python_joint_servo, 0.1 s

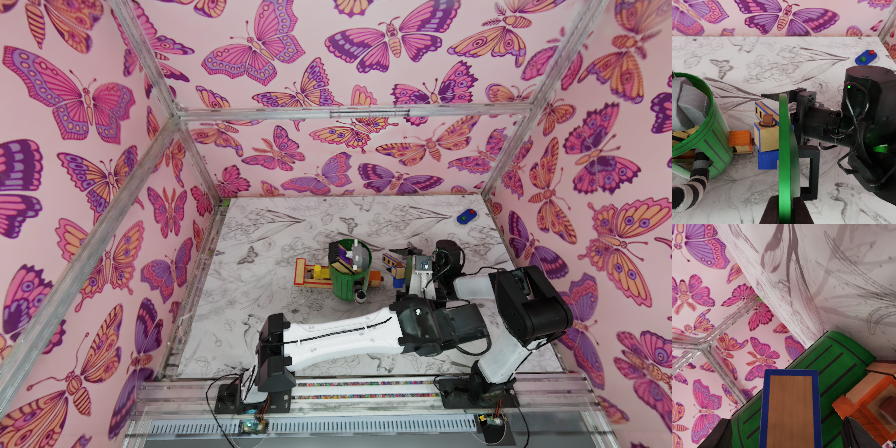R joints 11 101 37 37 -46 106, 371 -112 89, 47 82 -32, -66 8 -75, 62. L joints -83 114 117 -68 -55 -65, 190 -114 274, 84 -14 -53, -12 -99 8, 9. Camera -105 73 888, 62 0 -78, -2 -100 -1
right.servo_j([0.190, 1.769, 0.640, 0.644, -0.804, 1.853])
right.gripper.move(0.062)
left.servo_j([-1.443, 1.985, 2.034, -1.191, -0.952, -1.142])
left.gripper.move(0.009)

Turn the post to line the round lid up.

right.servo_j([0.190, 1.771, 0.640, 0.641, -0.814, 1.852])
right.gripper.move(0.058)
left.gripper.move(0.000)
